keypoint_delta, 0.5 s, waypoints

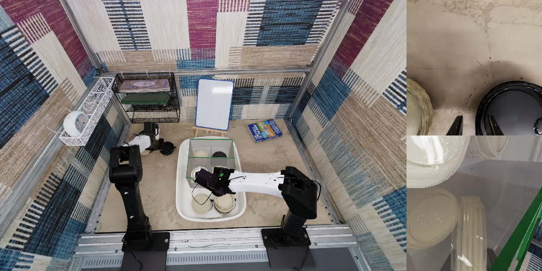R 74 779 411, 14 67 73, 10 -75 66, 24. L -292 850 633, -1 88 48, 100 0 2, 25. Camera 891, -2 77 64, 100 2 0

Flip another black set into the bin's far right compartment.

R500515505506489509503509491 L500512499506500499497501499
